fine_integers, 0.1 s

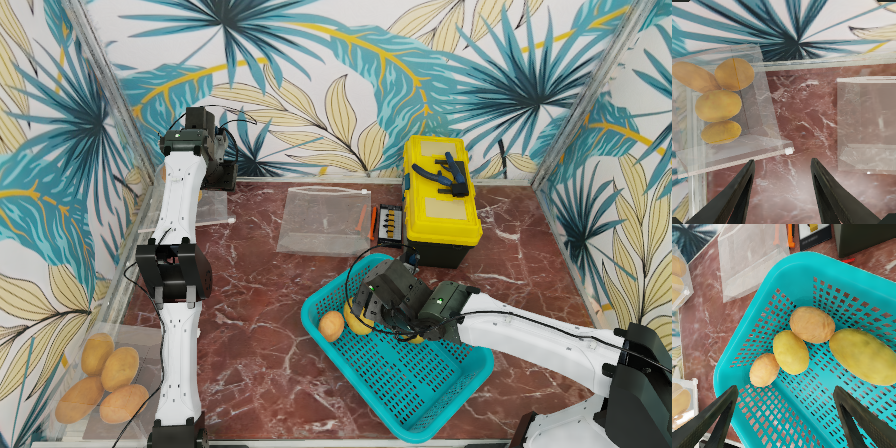R 261 -40 137, 50 25 -83, -19 -90 -39, 93. L 578 324 164, 45 -2 -89, -5 -100 -1, 56. Camera -118 68 875, 63 -3 -78, -1 -100 3
26127,-4037,13684,-26846,4137,-6785,9272,57784,32371,16410,30514,-873,7292,5607

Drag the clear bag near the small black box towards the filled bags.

26225,-3852,13954,-26757,4141,-6784,9318,55429,25950,16556,30730,-327,6231,7028
